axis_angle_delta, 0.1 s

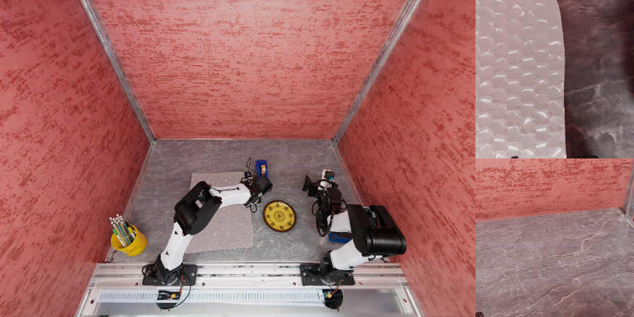R 378 -333 124, 98 -10 -19, -11 -99 -4, 94. L 340 -11 17, 48 1 -88, 7 -100 3, 44. Camera -117 54 887, 63 -1 -78, 0 -100 1

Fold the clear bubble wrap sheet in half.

right position: 0.0 0.0 0.0
left position: -0.4 0.9 -1.0; rotation: 0.81 0.58 -0.01 2.9; gripper: 3.8
